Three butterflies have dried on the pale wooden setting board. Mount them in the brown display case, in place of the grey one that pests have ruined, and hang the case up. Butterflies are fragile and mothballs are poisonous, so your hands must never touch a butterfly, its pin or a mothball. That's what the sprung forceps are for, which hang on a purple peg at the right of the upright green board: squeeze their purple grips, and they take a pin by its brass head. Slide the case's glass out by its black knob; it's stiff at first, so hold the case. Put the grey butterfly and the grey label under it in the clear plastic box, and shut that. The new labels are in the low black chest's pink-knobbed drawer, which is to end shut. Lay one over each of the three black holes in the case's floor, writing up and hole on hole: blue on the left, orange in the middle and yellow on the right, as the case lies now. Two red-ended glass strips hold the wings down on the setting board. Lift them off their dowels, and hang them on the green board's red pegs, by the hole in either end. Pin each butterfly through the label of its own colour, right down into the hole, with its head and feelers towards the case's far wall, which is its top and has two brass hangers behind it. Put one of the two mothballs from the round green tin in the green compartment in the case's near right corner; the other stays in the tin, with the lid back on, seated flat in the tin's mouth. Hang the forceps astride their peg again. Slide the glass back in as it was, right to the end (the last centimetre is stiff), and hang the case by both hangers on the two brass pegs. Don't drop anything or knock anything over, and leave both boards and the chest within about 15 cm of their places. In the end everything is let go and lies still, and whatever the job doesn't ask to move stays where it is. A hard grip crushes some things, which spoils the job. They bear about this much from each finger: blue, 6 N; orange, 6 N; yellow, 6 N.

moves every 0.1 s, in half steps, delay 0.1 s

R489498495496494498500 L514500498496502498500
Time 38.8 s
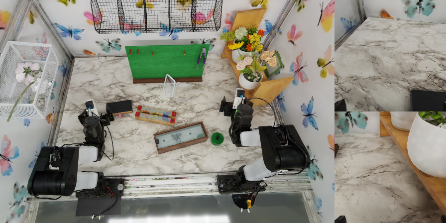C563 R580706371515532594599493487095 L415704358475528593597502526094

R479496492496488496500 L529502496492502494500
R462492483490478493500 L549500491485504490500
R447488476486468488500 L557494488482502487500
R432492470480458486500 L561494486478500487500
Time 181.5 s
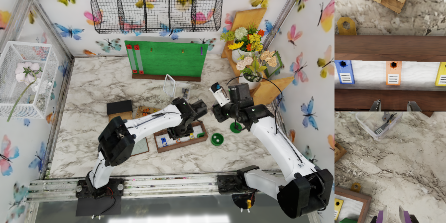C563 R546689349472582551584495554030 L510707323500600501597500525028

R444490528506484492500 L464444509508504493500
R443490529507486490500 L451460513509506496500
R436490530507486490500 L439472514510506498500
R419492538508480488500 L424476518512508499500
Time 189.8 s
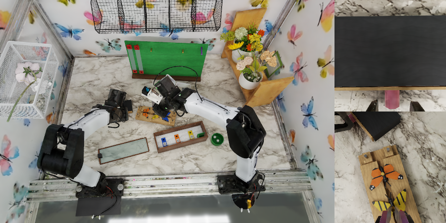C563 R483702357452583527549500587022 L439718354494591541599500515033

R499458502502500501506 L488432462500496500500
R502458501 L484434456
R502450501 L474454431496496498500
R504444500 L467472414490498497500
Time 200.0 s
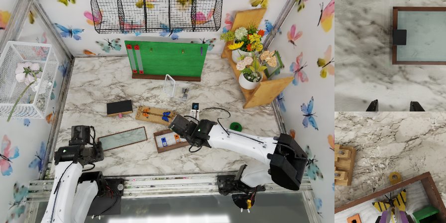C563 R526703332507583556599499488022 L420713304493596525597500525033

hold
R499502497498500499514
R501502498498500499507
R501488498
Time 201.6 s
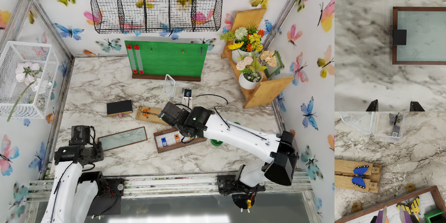C563 R512684338505579561600500492031 L420713304493596525597500525033

R409478539516492504500
R428476533513492504500
R428478533515492505500
R425480534516494504500
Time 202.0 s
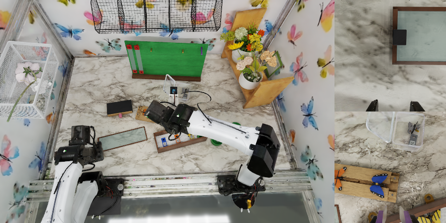C563 R503684342504577564600499495031 L420713304493596525597500525033

R409482539518492504500
R422484530515494505500
R426488532515494505500
R423486533517494506500
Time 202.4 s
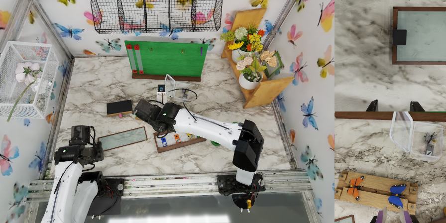C563 R491685348503572569600499497031 L420713304493596525597500525033

R408488541520492505500
R424490531515492505500
R428500529516494504500
R433502527513494504500
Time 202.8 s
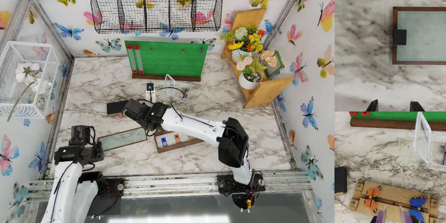C563 R482688352501568573600499500031 L420713304493596525597500525033

R430502528515496505500
R445512521511496505500
R460514513507498504500
R471512508506498505500
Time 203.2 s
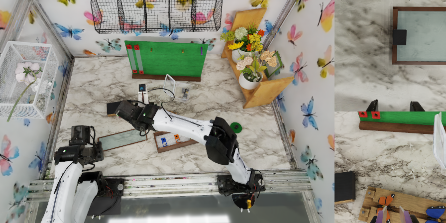C563 R474693355501566575600498501031 L420713304493596525597500525033

R474508507506498505500
R477506506506498505500
R480506504
R486512502
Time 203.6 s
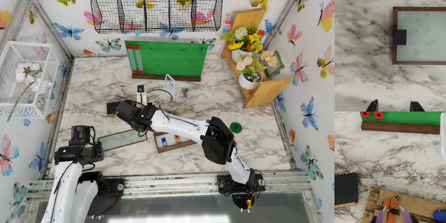C563 R473694356500564577600500500031 L420713304493596525597500525033

R487518500
R489520499
R489522499
R489518499
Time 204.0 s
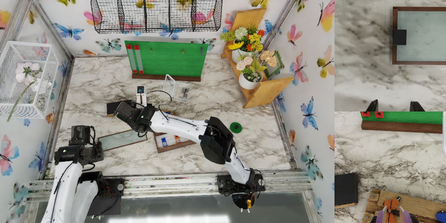C563 R473696356500564577600500500031 L420713304493596525597500525033

R487510500
R487506500
R489504499
R489502499
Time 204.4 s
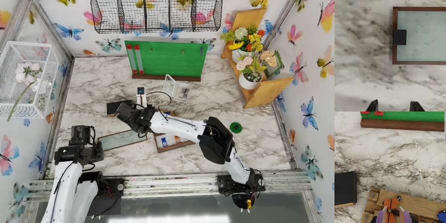C563 R472697356500564577600500500031 L420713304493596525597500525033

R489502499
R492502498
R494502499
hold
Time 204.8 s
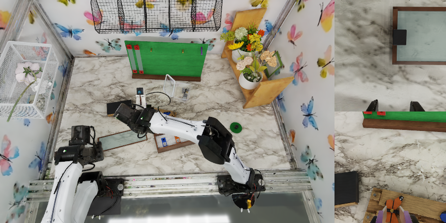C563 R471698356499564577600500501031 L420713304493596525597500525033

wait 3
R499508502
R499516502
R499520502
R502524501
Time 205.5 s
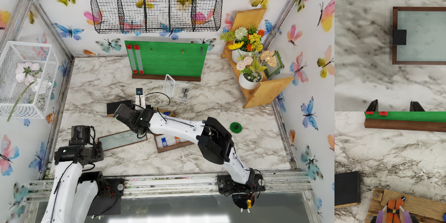C563 R471699356498563577600501502031 L420713304493596525597500525033

R502524501
R503520499
R502518501
R502520501
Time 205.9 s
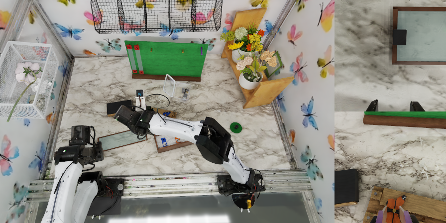C563 R471701356499563577600500502031 L420713304493596525597500525033

R502518501
R504514500
R504510500
R504506500
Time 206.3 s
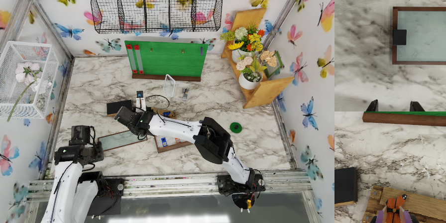C563 R471703356499563577600500502031 L420713304493596525597500525033

R504504500
R504504500
R503502499
hold
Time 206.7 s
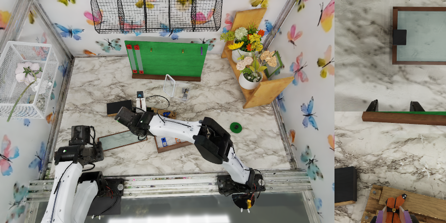C563 R471704356499563577600500502031 L420713304493596525597500525033

hold
hold
R502500501501500498488
R502500501501500498488
R502492501501500498492
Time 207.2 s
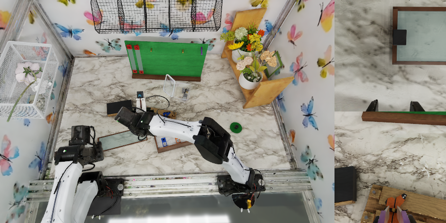C563 R471704356499563577600500502022 L420713304493596525597500525033

R502482501
R502474501
R500464500
R500456500502500501506
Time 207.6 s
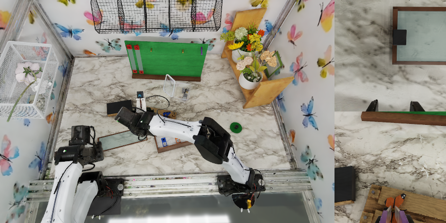C563 R471703356499563577600499502022 L420713304493596525597500525033

R500450500
R500436500
R500422500
R503406499
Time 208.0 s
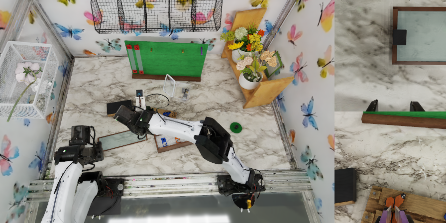C563 R471699356500564577600498502022 L420713304493596525597500525033

R504400497
R515396496498490499500
R522392496496482498500
R531406491489468495500
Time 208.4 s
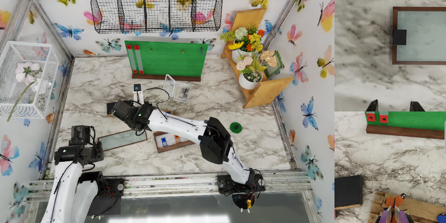C563 R471688356498565576600495506022 L420713304493596525597500525033

R530412486485460495500
R530430484480454495500
R527452478478448491500
R522470473476444490500
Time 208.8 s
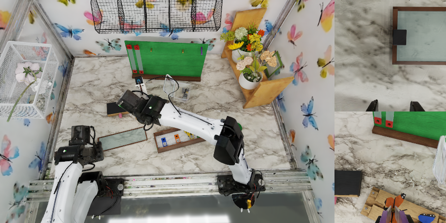C563 R477680355488571569596492525022 L420713304493596525597500525033

R520476470475442492500
R519474467478442496500
R520468465479440498500
R521466463481440502500
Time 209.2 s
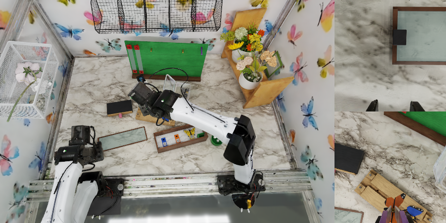C563 R481681353479579558588489546022 L420713304493596525597500525033

R519464462482438504500
R520468461483438507500
R519468458484436510500
R520470456486436511500
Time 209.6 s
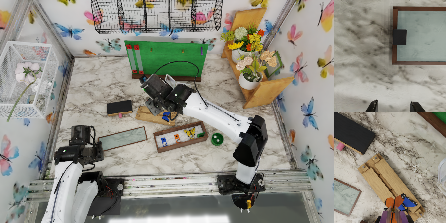C563 R487680351467585542571494570022 L420713304493596525597500525033

R519468454487436513500
R518468451489434517500
R519468449489434517500
R520468447490434520500
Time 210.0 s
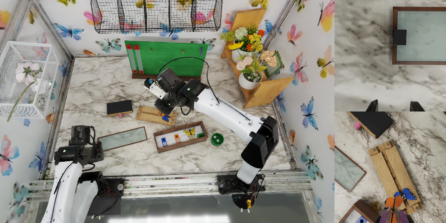C563 R492680348458586528554499584022 L420713304493596525597500525033

R520466447493434523500
R522468442494434526500
R523466440496434527500
R523464440496434530500
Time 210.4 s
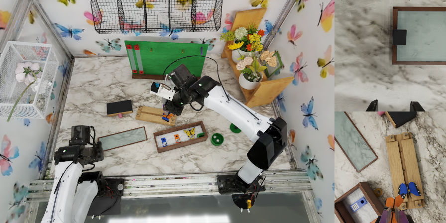C563 R497680344449585512530504595022 L420713304493596525597500525033

R522464439497434532500
R525468437498434535500
R526470435498436535500
R527470433501436538500
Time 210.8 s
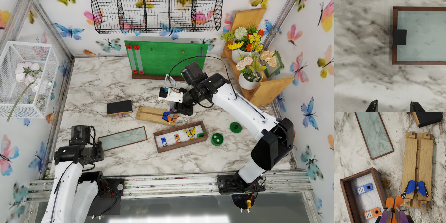C563 R503681340441581497504507600022 L420713304493596525597500525033

R528470431500438540500
R530476430501440543500
R530478432503442544500
R516474441501456538500
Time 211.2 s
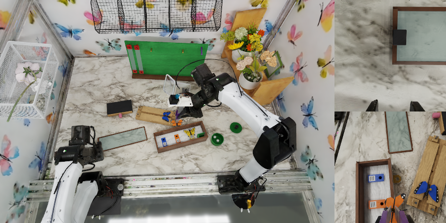C563 R511684334435574481476504597022 L420713304493596525597500525033

R507476450499466533500
R498482459496474530500
R498488463494478526500
R500492469491484522500
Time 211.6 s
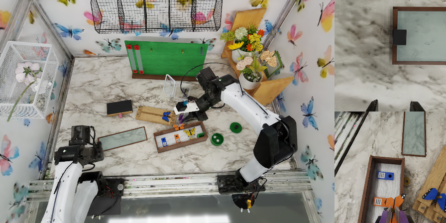C563 R512686331433570475463498593022 L420713304493596525597500525033

R498492472489486521500
R495494475487490518500
R493496479485494517500
R490496479486496515500
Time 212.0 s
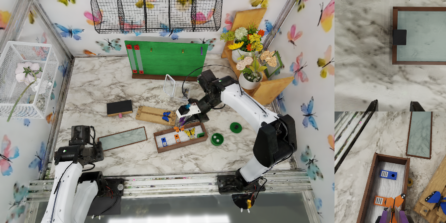C563 R513688331433569473459497591022 L420713304493596525597500525033

R491494482487498516500
R490488484487500516500
R489482486487500516500
R489478486487500516500
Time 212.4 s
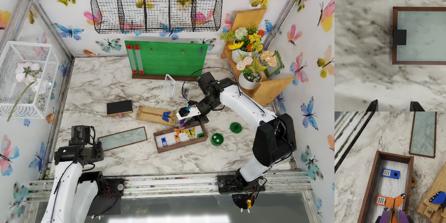C563 R513691330434569472458497591022 L420713304493596525597500525033

R489476486487500516500
R489476486487500516500
R489476486486500515500
R489478486487500513500
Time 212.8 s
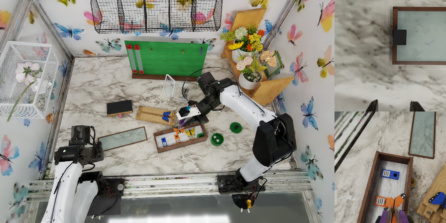C563 R513690330432568472459497591022 L420713304493596525597500525033

R492482485487500512500
R495486488491500509500
R496490494495500506500
R497496496
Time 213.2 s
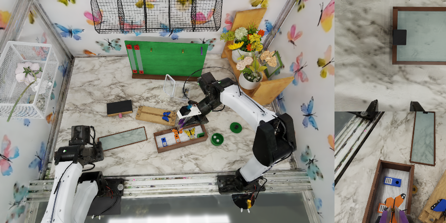C563 R512688329429563468459499591022 L420713304493596525597500525033

hold
hold
hold
hold
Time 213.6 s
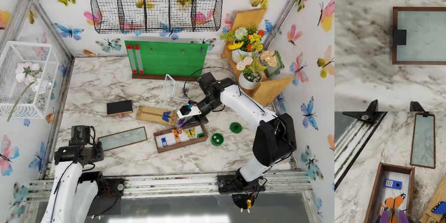C563 R511688328428562468459499591022 L420713304493596525597500525033

R501512498502502496500
R500522496503502495500
R499532497503502495500
R498530504506502496500
R496526507508502497500
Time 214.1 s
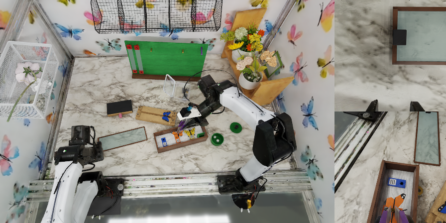C563 R512692327429562467460502591022 L420713304493596525597500525033

R497524510508502497500
R497522510508500497500
R497522510508500497500
R497520510506500496500
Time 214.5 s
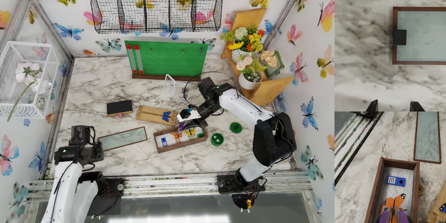C563 R512694327428562468460500592022 L420713304493596525597500525033

R498522513506500496500
R498520517504502496500
R500518513504502496500
R501514512504502496500
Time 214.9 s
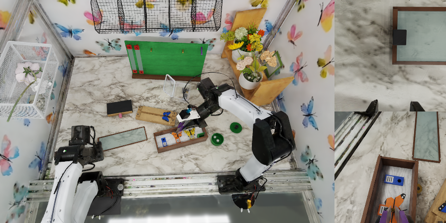C563 R511696328428562469460500592022 L420713304493596525597500525033

R502510510504500496500
R501510507
R501510507
R501508507504502496500
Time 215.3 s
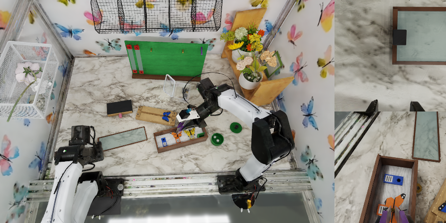C563 R511696329428562469460500592022 L420713304493596525597500525033

R501506507
R502504505
hold
hold
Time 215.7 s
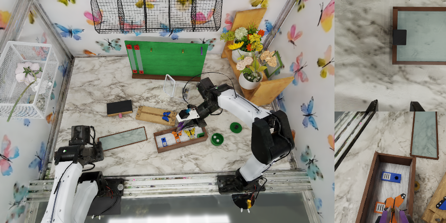C563 R512697330429564470460499592022 L420713304493596525597500525033

hold
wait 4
R499496497
R496494494
R496490494
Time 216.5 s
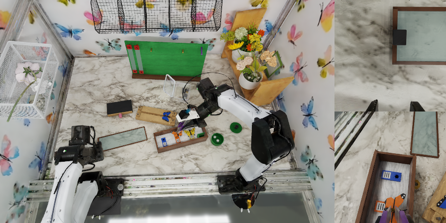C563 R512698329430564470461500592022 L420713304493596525597500525033

R496488496
R495490497
R496492500
R496494500
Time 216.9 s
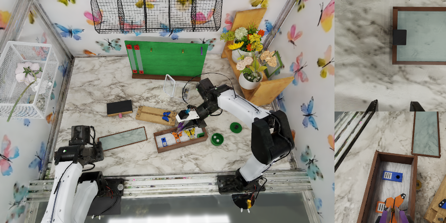C563 R512698329430564470461501592022 L420713304493596525597500525033

R496496500
R496496498
R496496498
R496494498
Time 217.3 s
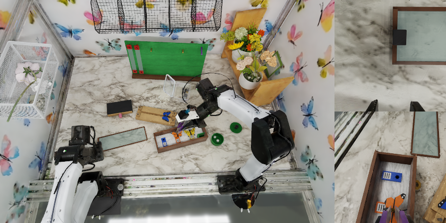C563 R511698329429564470461500592022 L420713304493596525597500525033

R496494498
R496494498
R498494499
R500494500
R500494500
